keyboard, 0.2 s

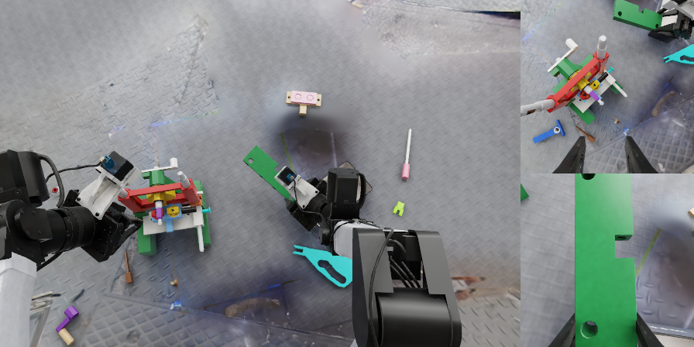R 84 801 257, -41 73 55, 67 -16 72, 48. L -223 584 145, 34 88 34, 81 -9 -58, 39. Camera 875, 0 93 36, 100 0 0

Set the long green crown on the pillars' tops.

R> a12 r10 s24 i6 q5 x45 L> d2 r18 w11 k1 e7 l1
